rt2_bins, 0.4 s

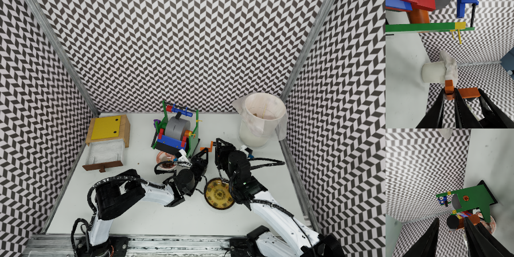R 339 -161 237, 93 29 -23, -25 4 -97, 44. L 339 -112 183, 90 -43 7, -8 -1 100, 18. Camera -103 -68 887, 63 2 -78, 1 -100 -1

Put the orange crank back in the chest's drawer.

0 119 124 129 127 129 128 134 128 128 128 128 128 128 255
